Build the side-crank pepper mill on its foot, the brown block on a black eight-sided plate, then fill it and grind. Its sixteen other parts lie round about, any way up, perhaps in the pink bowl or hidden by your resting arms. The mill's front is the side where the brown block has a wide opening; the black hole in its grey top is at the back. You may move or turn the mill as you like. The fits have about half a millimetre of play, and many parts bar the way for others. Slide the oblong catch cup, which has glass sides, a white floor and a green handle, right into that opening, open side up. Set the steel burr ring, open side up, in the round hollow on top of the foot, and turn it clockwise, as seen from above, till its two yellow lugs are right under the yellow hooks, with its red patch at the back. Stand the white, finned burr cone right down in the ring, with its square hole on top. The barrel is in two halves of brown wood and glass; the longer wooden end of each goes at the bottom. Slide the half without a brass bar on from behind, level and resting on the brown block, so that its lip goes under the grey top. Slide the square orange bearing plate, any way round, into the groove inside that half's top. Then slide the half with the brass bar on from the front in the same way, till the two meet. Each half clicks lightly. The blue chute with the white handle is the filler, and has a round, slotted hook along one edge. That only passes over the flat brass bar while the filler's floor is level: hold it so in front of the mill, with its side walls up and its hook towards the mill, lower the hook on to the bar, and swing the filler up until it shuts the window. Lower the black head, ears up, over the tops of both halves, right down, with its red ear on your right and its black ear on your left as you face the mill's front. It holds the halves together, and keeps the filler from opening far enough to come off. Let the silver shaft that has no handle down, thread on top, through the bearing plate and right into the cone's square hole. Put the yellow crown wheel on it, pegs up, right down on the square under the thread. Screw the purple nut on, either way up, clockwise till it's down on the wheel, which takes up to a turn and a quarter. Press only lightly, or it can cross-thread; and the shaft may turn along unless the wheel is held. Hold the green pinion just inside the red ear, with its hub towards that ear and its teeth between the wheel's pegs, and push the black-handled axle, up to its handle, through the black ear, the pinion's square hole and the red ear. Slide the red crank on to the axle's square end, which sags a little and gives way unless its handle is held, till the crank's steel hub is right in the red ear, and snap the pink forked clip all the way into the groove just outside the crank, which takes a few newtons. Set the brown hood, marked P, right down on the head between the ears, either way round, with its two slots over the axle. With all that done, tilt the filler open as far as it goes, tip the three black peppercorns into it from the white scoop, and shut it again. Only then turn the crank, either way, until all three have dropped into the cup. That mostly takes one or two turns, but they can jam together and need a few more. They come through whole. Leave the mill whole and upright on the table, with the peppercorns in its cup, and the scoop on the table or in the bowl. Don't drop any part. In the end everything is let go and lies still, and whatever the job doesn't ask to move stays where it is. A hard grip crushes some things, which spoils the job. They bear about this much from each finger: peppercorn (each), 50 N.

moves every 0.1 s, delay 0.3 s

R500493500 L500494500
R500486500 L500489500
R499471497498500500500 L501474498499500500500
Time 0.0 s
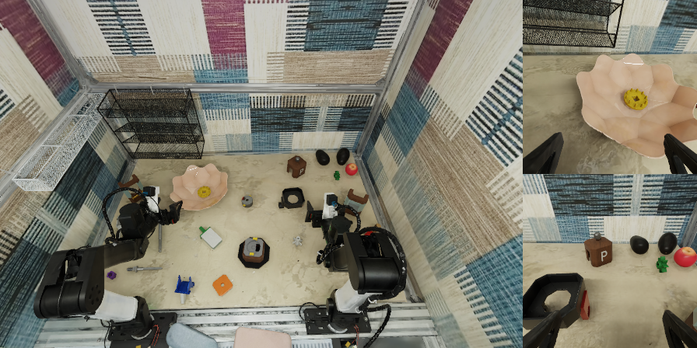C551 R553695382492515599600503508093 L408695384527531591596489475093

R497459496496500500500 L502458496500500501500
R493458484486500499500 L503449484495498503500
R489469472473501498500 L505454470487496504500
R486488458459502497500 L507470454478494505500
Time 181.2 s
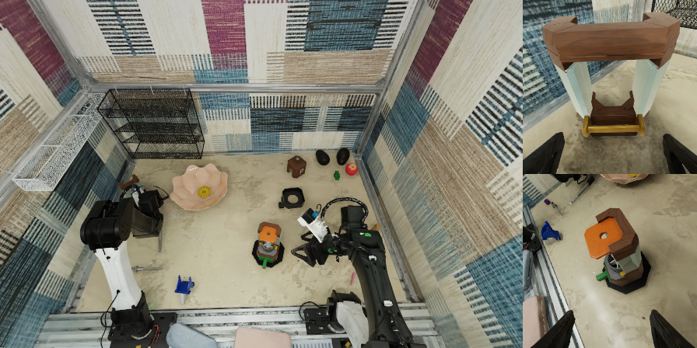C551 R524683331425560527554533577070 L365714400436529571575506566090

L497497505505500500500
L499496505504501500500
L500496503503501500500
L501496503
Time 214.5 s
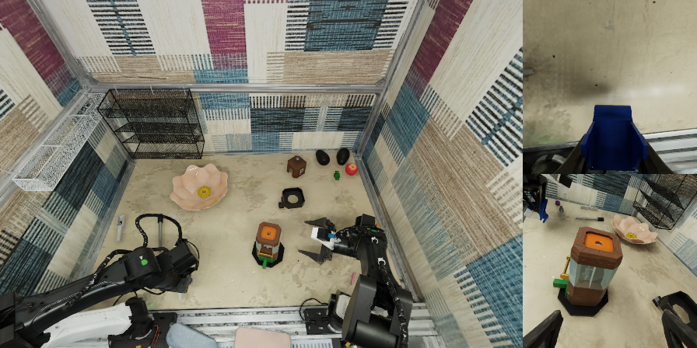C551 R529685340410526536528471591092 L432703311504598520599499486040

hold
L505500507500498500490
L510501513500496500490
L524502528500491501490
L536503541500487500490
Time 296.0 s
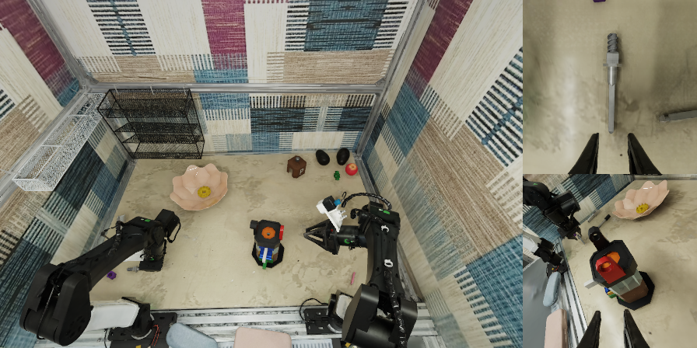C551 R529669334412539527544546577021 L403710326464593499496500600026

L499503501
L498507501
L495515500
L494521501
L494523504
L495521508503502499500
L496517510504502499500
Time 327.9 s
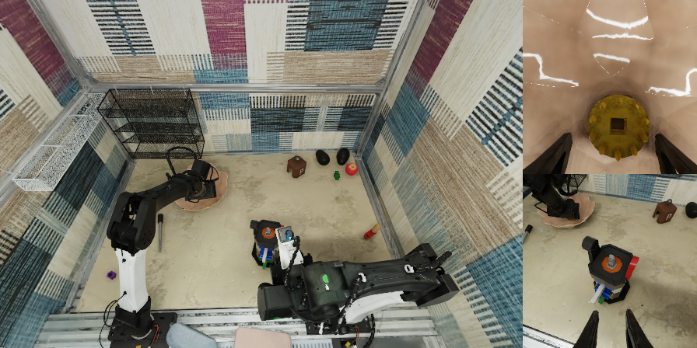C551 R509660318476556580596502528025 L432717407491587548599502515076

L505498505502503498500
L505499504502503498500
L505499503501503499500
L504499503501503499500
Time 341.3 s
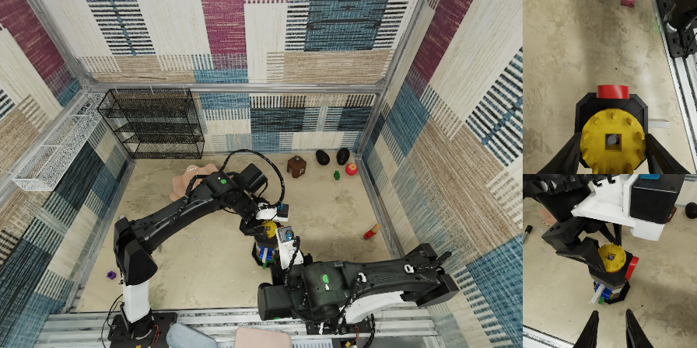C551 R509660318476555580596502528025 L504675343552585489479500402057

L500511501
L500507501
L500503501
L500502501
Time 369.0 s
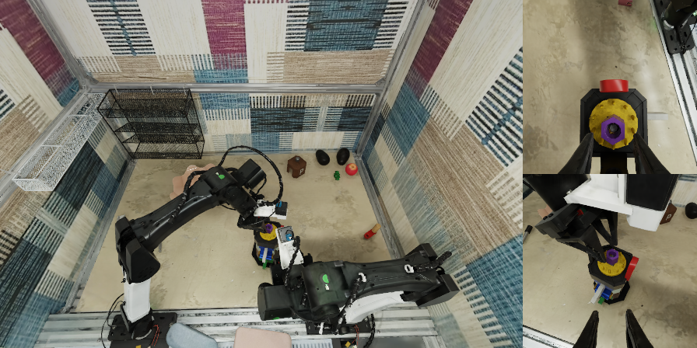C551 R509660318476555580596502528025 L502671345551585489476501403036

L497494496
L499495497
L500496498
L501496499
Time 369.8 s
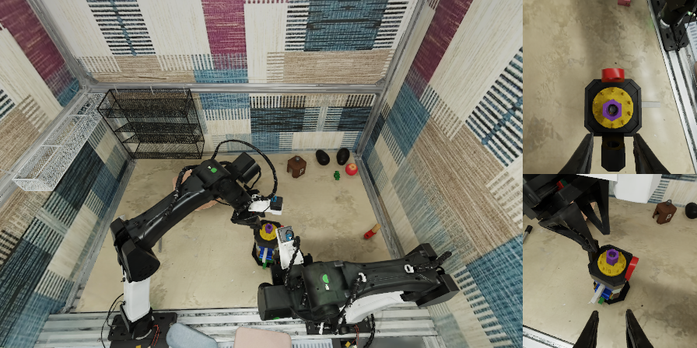C551 R509660318476555580596502528025 L499666345551586489476501403036

hold
hold
hold
L500499500503501500474
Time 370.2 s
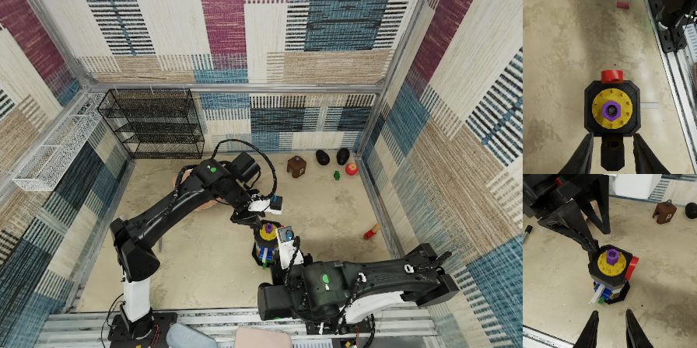C551 R509660318476555580596502528025 L499666345551585488476501403036

L500499499506502499474
L497499500512503499476
L494499502517503499490
L495498504522503499500
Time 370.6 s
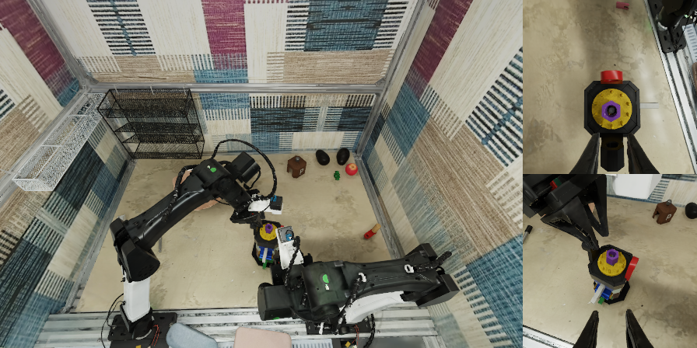C551 R509660318476555580596502528025 L499666345552585488475502403011

L497497506524504499500
L498498509525503499500
L498499512525503499500
L497500512525503499500
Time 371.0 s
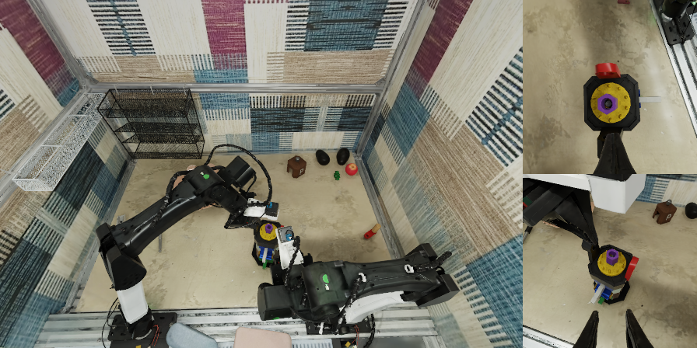C551 R509660318476555580596502528025 L496665343552585496472513405000

L498498512525503499500
L498497512526503498500
L498495512527503498500
L497495512528502498500
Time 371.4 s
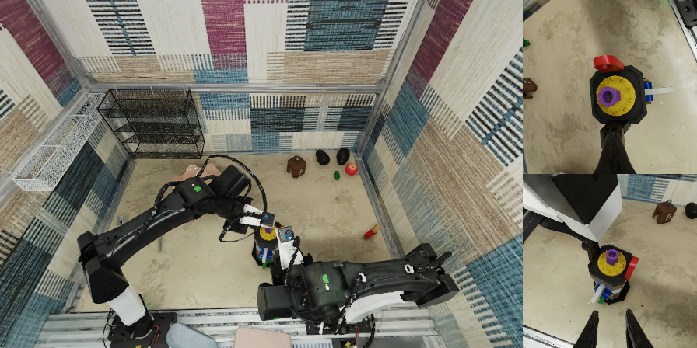C551 R509660318476555580596502528025 L494665343553584511467532411000

L498494513529502498500
L498493513530503497500
L498492513530503497500
L498491514531503497500
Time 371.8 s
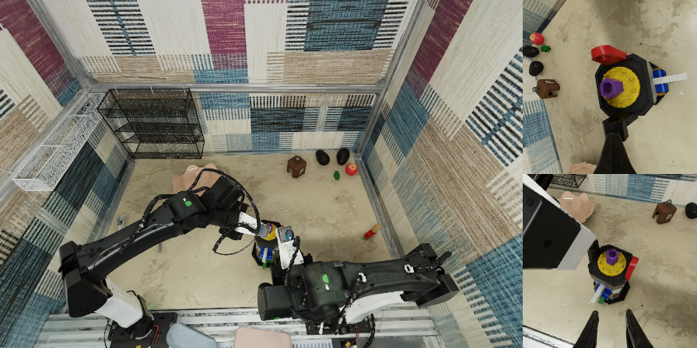C551 R509660318476555580596502528025 L492665343555579526463551423000

L498489513531502496500
L498488513532502496500
L498487513532502496500
L498485513532502495500
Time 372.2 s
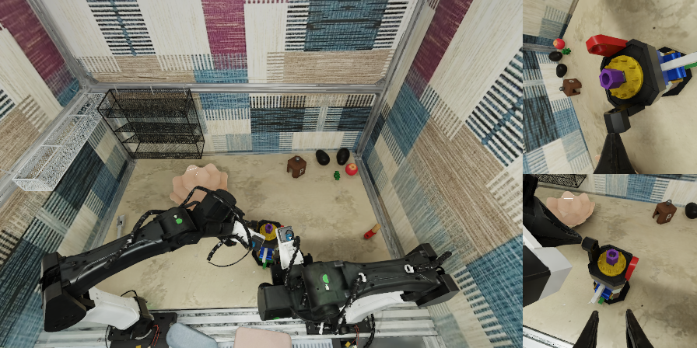C551 R509660318476555580596502528025 L489666344558570541459569440000

L498484512531502495500
R500498502499500499505 L497484512531502495500
R500496504497500499505 L496482512532502494500
R499492507494500499506 L496482511532502494500
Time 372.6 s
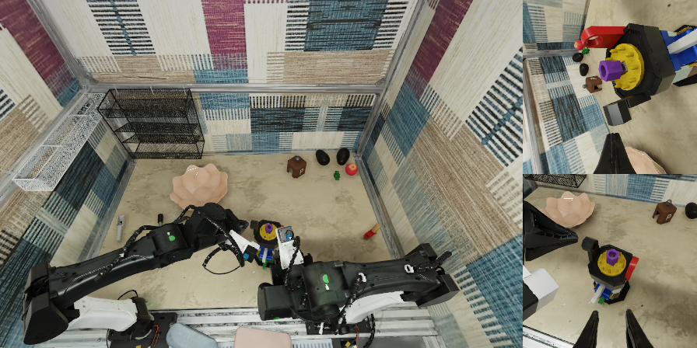C551 R509660318476555580596502528025 L487666344563555555457584466000

R496489508491499499500 L495481510532502494500
R493486508488497498500 L499481505527499493500
R491487508486495497500 L503481500523495491500
R488485510482494496500 L508485494514487488500
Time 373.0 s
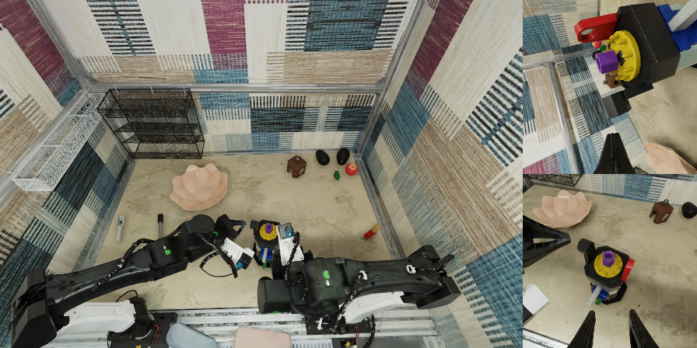C551 R510659320479557579597501526032 L485666344567541562457589489000

R486483512479492495500 L512490487507481485500
R483486517473491494500 L513497486500475484500
R482493519467488492500 L509505489496470483500
R482517518464487491500 L505506491494467482500
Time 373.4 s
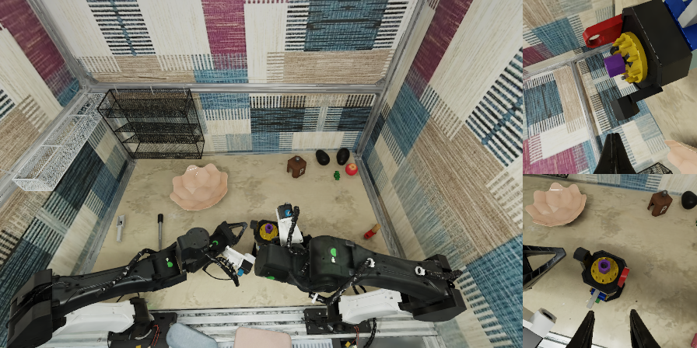C551 R510653326482568572597502522033 L488664341569525567461592506000

R482537513463485492500 L505500491493465479500
R483550508464485493500 L504494491494466477500
R482549508466486496500 L502495491494468478500
R482540507472489498500 L496501494495472483500
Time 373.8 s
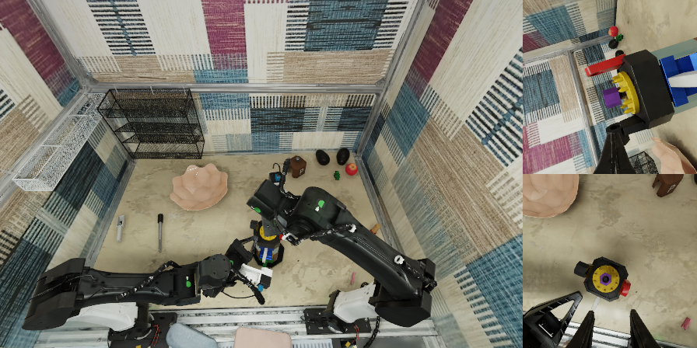C551 R507650337488586550598502520033 L495669332558523578466594497000

R484535504476491499500 L494505496496476487500
R487523498483493500500 L492506498497481491500
R491515496488495500500 L494506497498484492500
R493506495493496502500 L495506497499486493500
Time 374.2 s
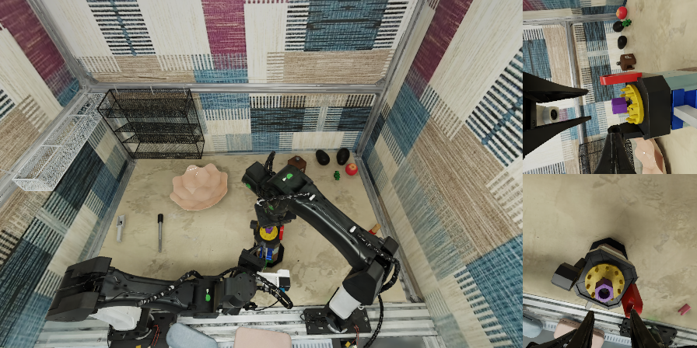C551 R505667342495598519597500525033 L500668328543520588484598486000

R495502495496497502500 L497506496500487494500
R495500496497498503500 L498507503500489495500
R496500497497499502500 L498506510501490496500
R496500497497499502500 L498505514501491497500
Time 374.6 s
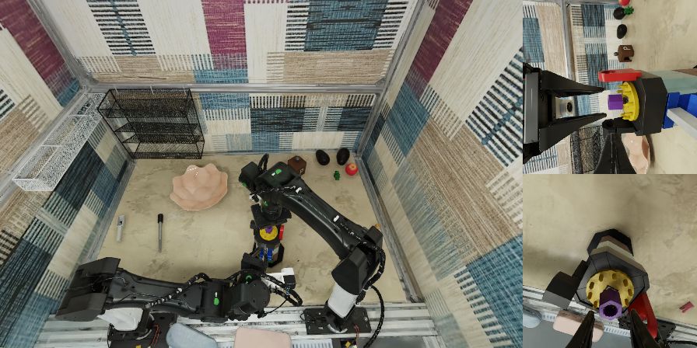C551 R503672342496600509596501529033 L500668327534521592491598481000

R496500497497499502500 L498504515502492497500
R496500498497499502500 L498502511502494497500
R497500499 L499501506502495496500
L499500503502496497500
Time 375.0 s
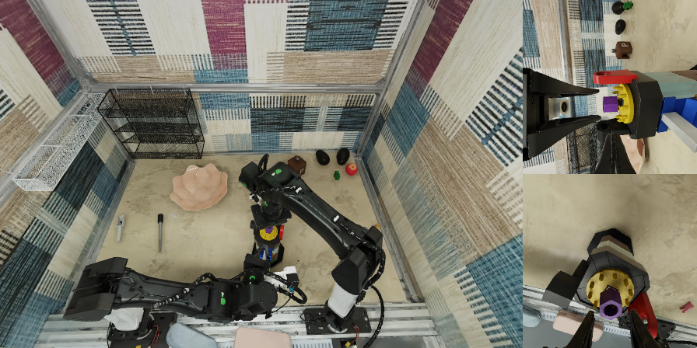C551 R503672341496600508596501529033 L501670328530522593493598479000

L499501502502496498500
L499502502502496498500
L499502501502496498500
L499501502502496498500
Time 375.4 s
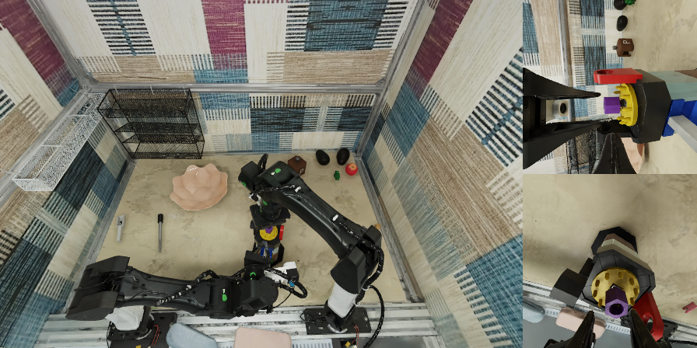C551 R502672341494600506595504530033 L500670330528522593495598479000

L498499502501497498500
L498498502501498498500
L499498500
hold
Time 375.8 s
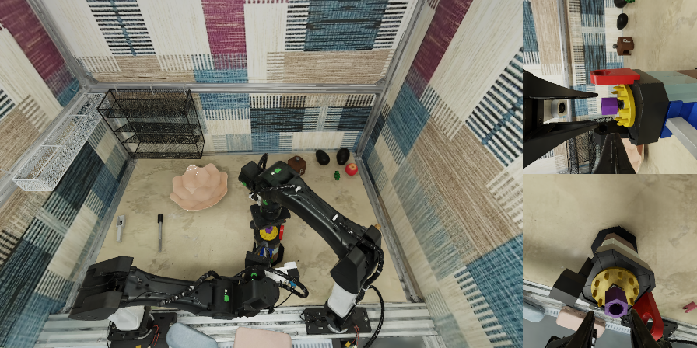C551 R502672341494600506595504530033 L500671330527521594495598480000

hold
hold
hold
L500502503
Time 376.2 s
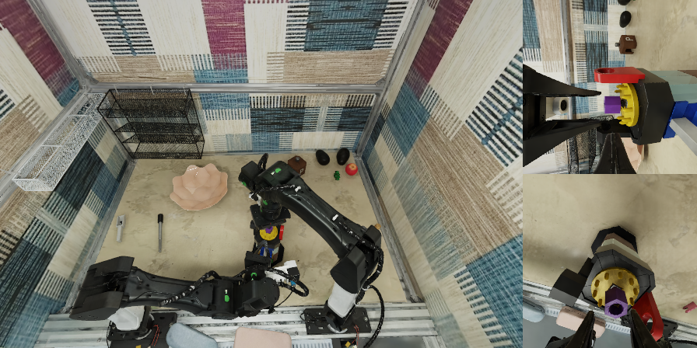C551 R502672341494600506595504530033 L500670330526519595497598481000

L502502506
L503504510
L505507514
L507510514499503503500
L509511512499504503500
L508513506499504503500
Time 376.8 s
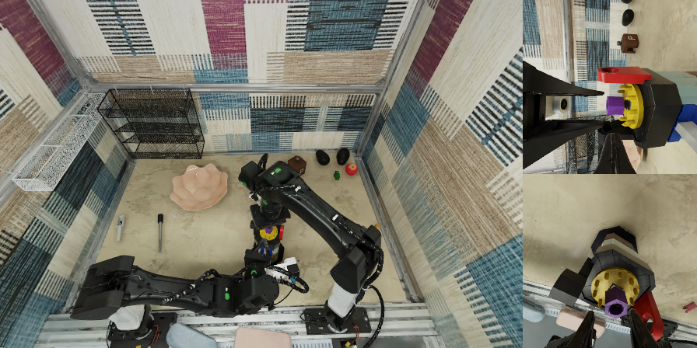C551 R502672341494600506595504530033 L500670333524518595500598481000

L507515502499504503500
L505515499499504503500
L503515499499504504500
L502513498499504504500
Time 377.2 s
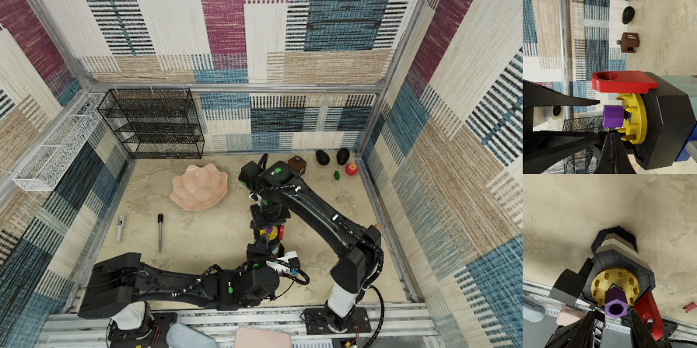C551 R502672341494600506595504530033 L501672337524519595500598481000

L502511498499503504500
L502509499499503504500
L502510499499503504500
L502510498499503504500
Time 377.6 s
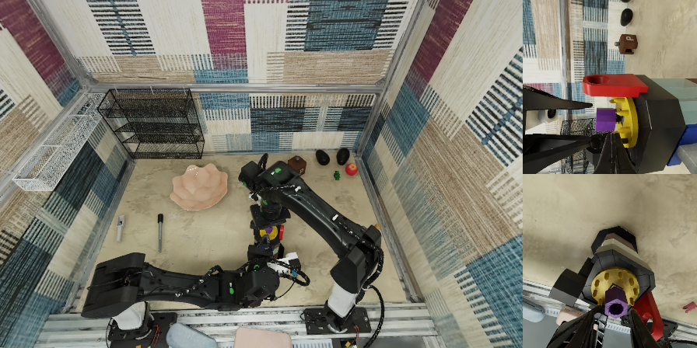C551 R502672341494600506595504530033 L502674337524519595501598481000

L502510499499503504500
L501509498499503504500
L501509499499503504500
L501508499499502504500
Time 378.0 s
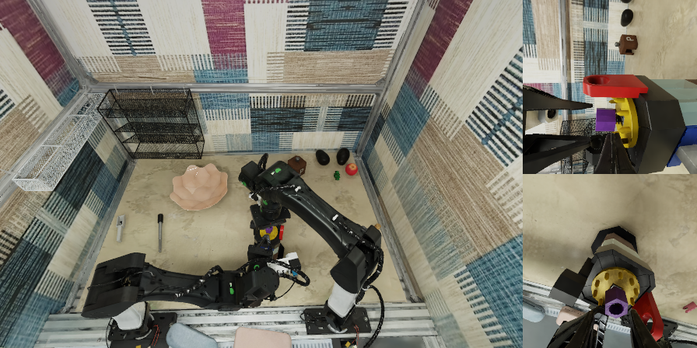C551 R502672341494600506595504530033 L502674337525518595501598481000

L501508499499502504500
L501508499499502504500
L501508499499502504500
L501507499499502503500
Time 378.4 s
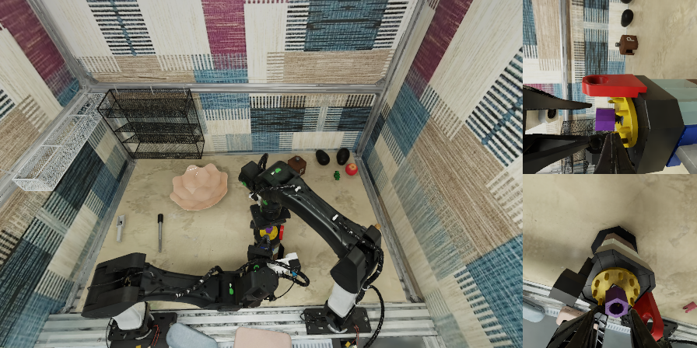C551 R502672341494600506595504530033 L502674337525518595501598481000

L501507499499501503500
L501507499499501503500
L500507499499501503500
L500507499499501503500
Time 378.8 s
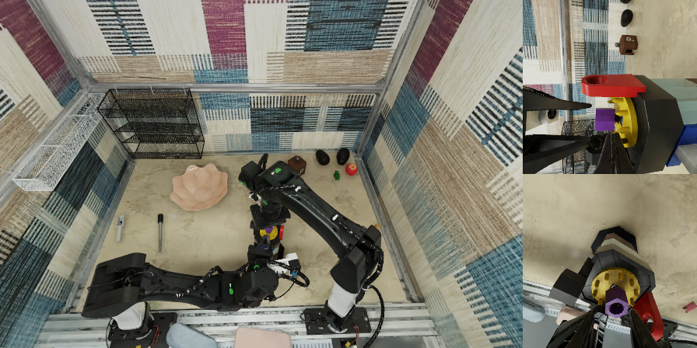C551 R502672341495600505595504530033 L502674337525518595500598482000

L500507499
L500507499
L500507499
L500507499499501502500
R500506500498500498500 L500507499499501502500
R501511500496500497500 L500507499499501502500
R501513500496498496500 L500507499499501503500
R502512500496496496500 L500507499499501503500
R502508498497496497500 L500507499499501503500
R503506498497497498500 L500507499499501503500
R503504497498498498500 L500507499499501503500
R503503497498498498500 L500507499499501503500
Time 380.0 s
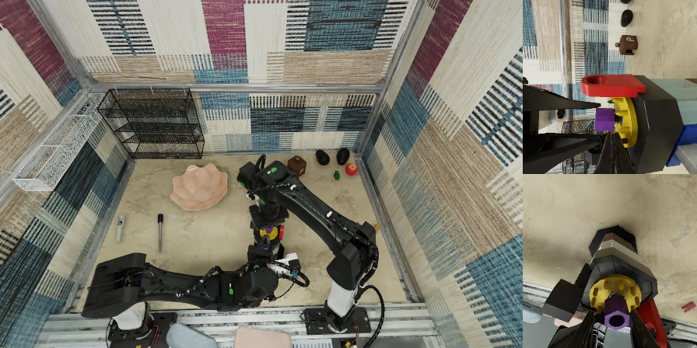C551 R502674342497600503595502531033 L502674337525518595500598482000

R502503497498498498500 L500507499499501503500
R502503497 L500507499499501503500
R502502497 L500507499499501503500
R501501498 L500507499499501503500
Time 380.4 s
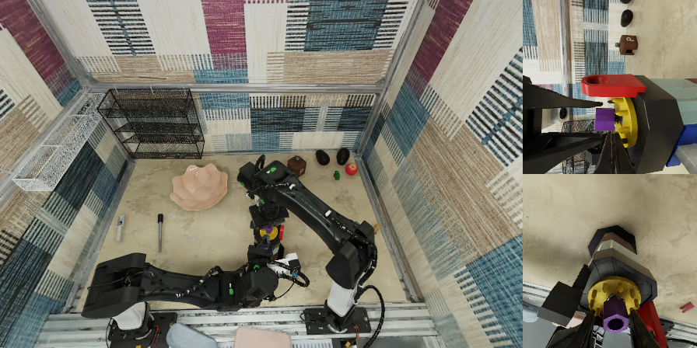C551 R502675342498600502595501532033 L502674337525518595500598482000

R501501498 L500507499499501503500
L500507499499501503500
L500507499499501503500
L500507499499501503500
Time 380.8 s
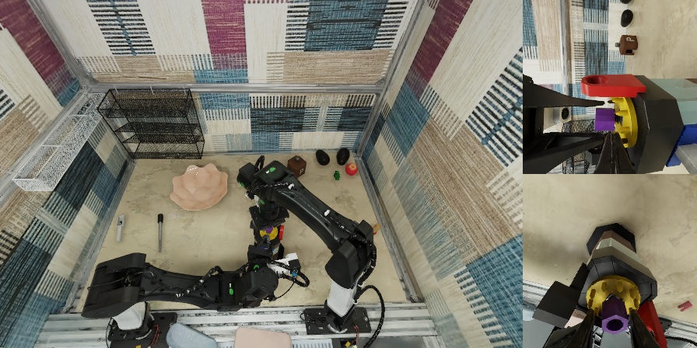C551 R502675341499600501594501533033 L502674337525518595500598482000

L500507499499501503500
L500507499499501503500
L500507499499501503500
L500507499499501503500
L500507499499501503500
R500499500500500500495 L500507499499501503500
R500499500500500500495 L500507499499501503500
R500500500500507501495 L500507499499501503500
R500500500500514501495 L500507499499501503500
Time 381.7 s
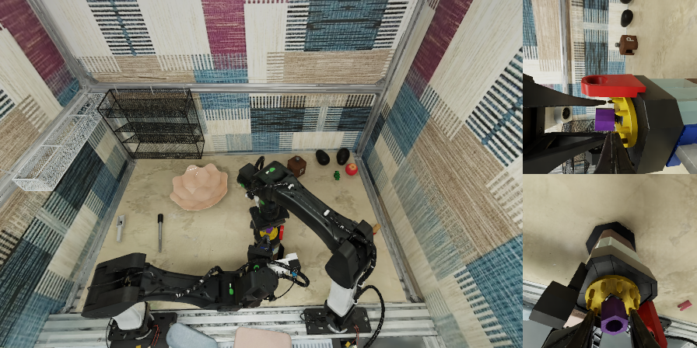C551 R503676341499600500594500533032 L502674337525518595500598482000

R499501500500529501495 L500507499499501503500
R497500500501541501495 L500507499499501503500
R497500500501551501495 L500507499499501503500
R497499501501556502495 L500507499499501503500
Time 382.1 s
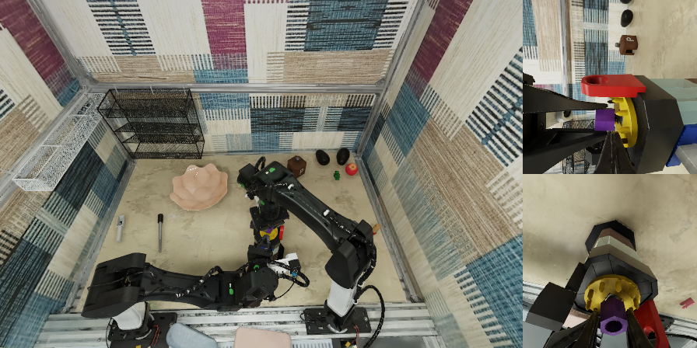C551 R503676341500600499597500525024 L502674337525518595500598482000

R497499501501557502495 L500507499499501503500
R498499501501557502495 L500507499499501503500
R498499501501558501508 L500507499499501503500
R498499502501559501500 L500507499499501503500
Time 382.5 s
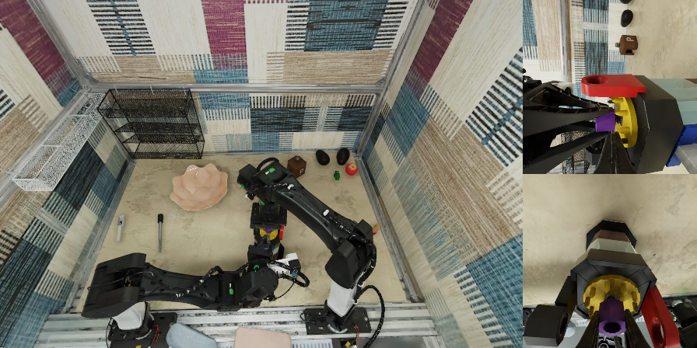C551 R502677341500600499597500477022 L502674337525518595500598482000

R499499502501559501500 L500507499499501503500
R499499501501559501500 L500507499499501503500
R499499501501549501500 L500507499499501503500
R499499501501540501500 L500507499499501503500
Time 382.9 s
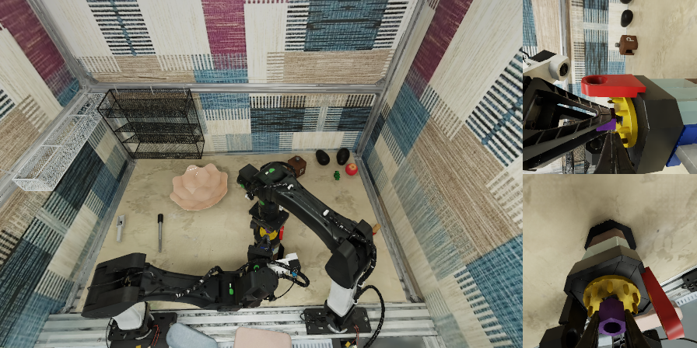C551 R502677341500600499576500435022 L502674337525518595500598482000

R500499501501526500500 L500507499499501503500
R500498500501516500500 L500507499499501503500
R500498500501509500500 L500507499499501503500
R500498500501505500500 L500507499499501503500
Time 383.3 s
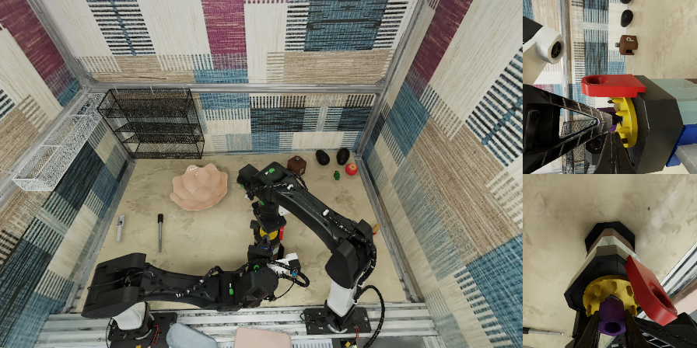C551 R502677342500600500541500409022 L502674337525518595500598482000

R500498500501503500500 L500507499499501503500
L500507499499501503500
L500507499499501503500
L500507499499501503500
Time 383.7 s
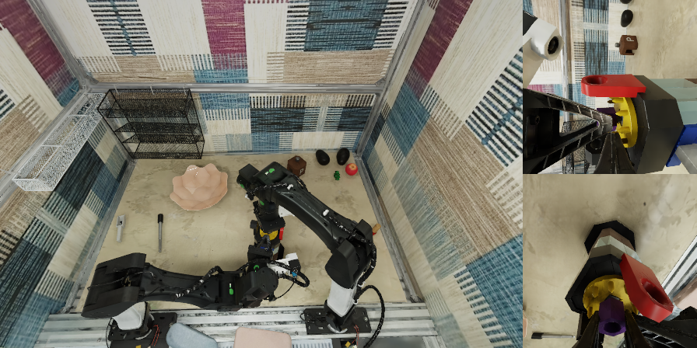C551 R502677342500600500533500406022 L502674337525518595500598482000

L500507499499501503500
L500507499499501503500
L500507499499501503500
L500507499499501503500
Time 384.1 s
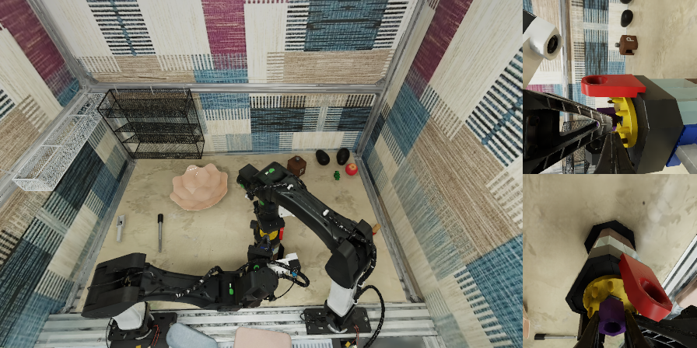C551 R502677342500600500531500405022 L502674337525518595500598482000

L500507499499501503500
R500499500 L500507499499501503500
R500500500 L500507499499501503500
L500507499499501503500
L500507499499501503500
R500500500500500500514 L500507499499501503500
R500500500500500500512 L500507499499501503500
R500500500500500500507 L500507499499501503500
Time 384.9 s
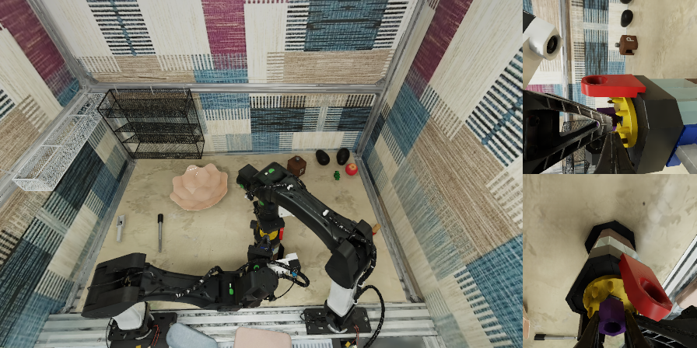C551 R502677342500600500531500405022 L502674337525518595500598482000

L500507500499501503500
L500507500499501503500
L500507499499501503500
R500500498499492500500 L500507500499501503500
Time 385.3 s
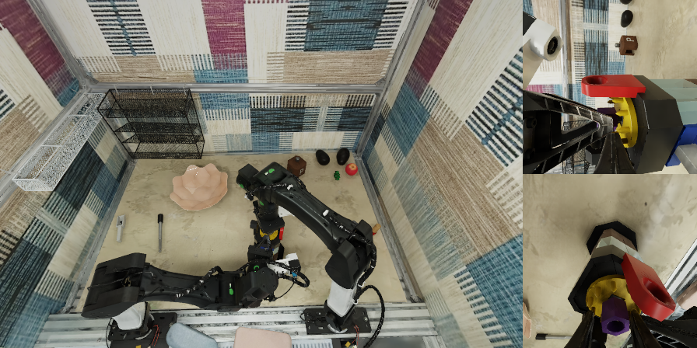C551 R502677343500600501531501405034 L502674336525518595500598482000

R501499498499483500500 L500507499499501503500
R501498498500463499500 L500507499499501503500
R501497498501447499500 L500507500499501503500
R501497499501433499500 L500507500499501503500
R501498501501426500500 L500507500499501503500
R501498502501435500500 L500507500499501503500
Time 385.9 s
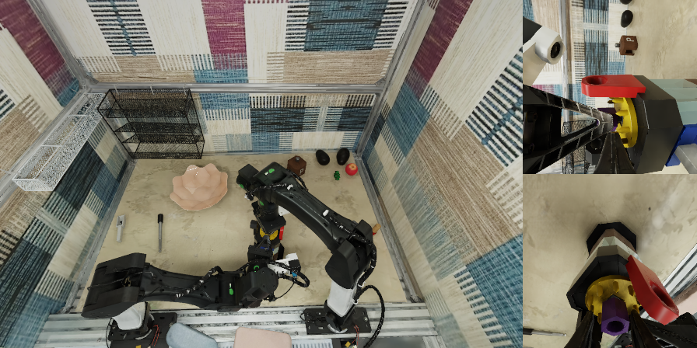C551 R502677342500600501548500412034 L502674336525518595500598482000

R500498502501447500500 L500507500499501503500
R500498502501466501500 L500507500
R500498503501480501500 L500506500
R500498503501489501500 L500506500
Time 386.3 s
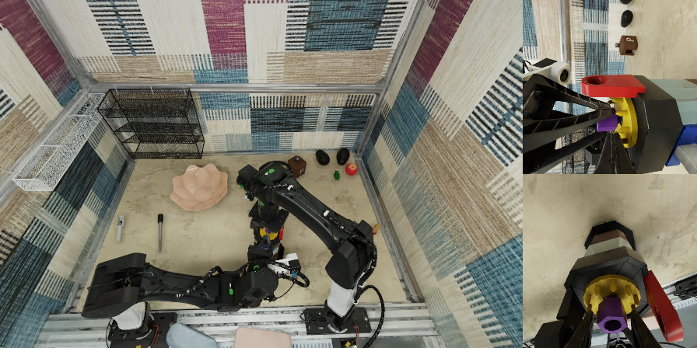C551 R502677341500600500593500462034 L502674336525518595500598482000

R499499503501494501500 L500506500
R499499503501497501500 L500506500
R499499504 L500506500
R499499504 L500506500
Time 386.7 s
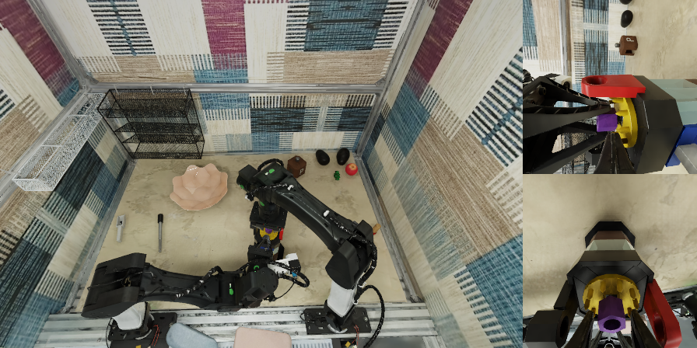C551 R502676341500600500597500477034 L502674336525518595500598482000

R499499503 L500506500
R499499503 L500506500
R498499503 L500506500
R498499502 L500506500
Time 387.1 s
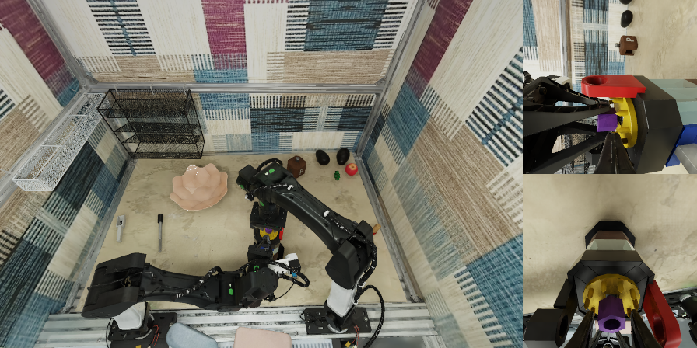C551 R502676340500600500598500479034 L502674336525518595500598482000

R498499502 L500506500
R499499502 L500506500
L500506500
L500506500
L500506500
L500506500
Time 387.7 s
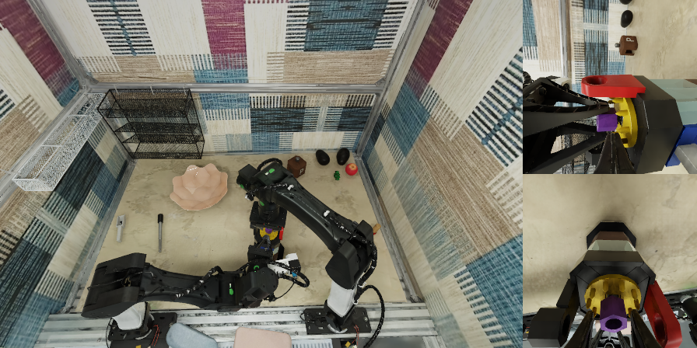C551 R502676341500600501598500480034 L502674336525518595500598482000

R500501500500500500495 L500506500
R500500500500500500495 L500506500
R500501500500506500495 L500506500
R500501499500511500495 L500506500
R500501500499525500495 L500506500
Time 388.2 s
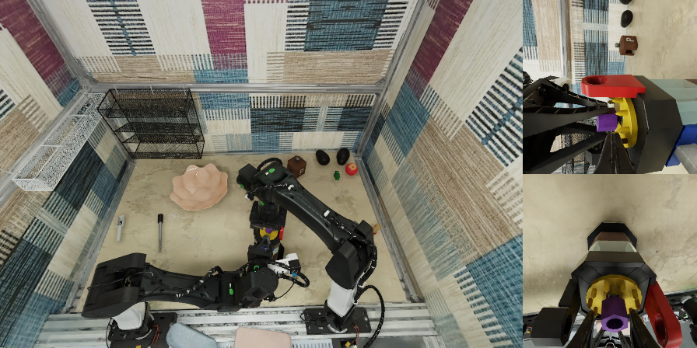C551 R502676341499600501598501480031 L502674336525518595500598482000

R500502500499538501495 L500506500
R499502499499550501495 L500506500
R498502499499558501495 L500506499
R497503499499560501495 L500506499
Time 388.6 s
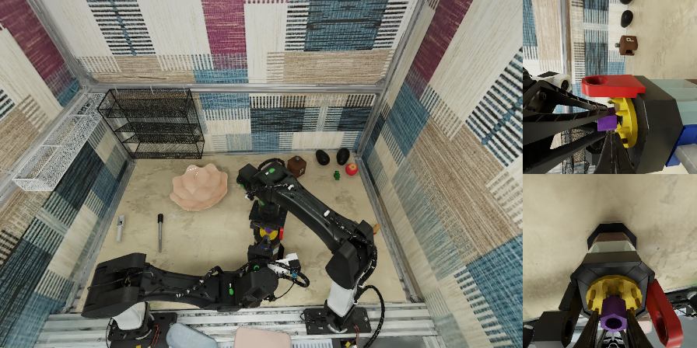C551 R502676341500600501595501468024 L502674336525518595500598482000

R498503499499559501495 L500506499
R499503499499549501495 L500506499
R499503499499538501508 L500506499
R499503499499524500500 L500506499
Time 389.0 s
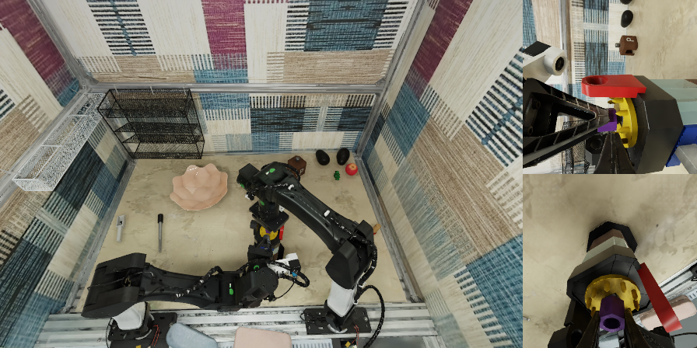C551 R502676342500600501561501421022 L502674337525518595500598482000

R499503499499515500500 L500506499
R499503499499508500500 L500506499
R499503499499505500500 L500506500
R499503499499503500500 L500506499
